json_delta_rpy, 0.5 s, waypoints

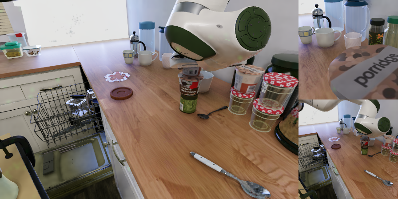R 657 -262 174, 60 63 -50, 73 -69 1, 83. Camera 129 -542 384, 62 59 -51, 68 -73 -2

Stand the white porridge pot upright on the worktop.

{"arm": {"position": {"x": -2.3, "y": 0.3, "z": 2.6}, "rotation": {"roll": 0.1, "pitch": 0.2, "yaw": -0.2}, "grip": 0.99}}
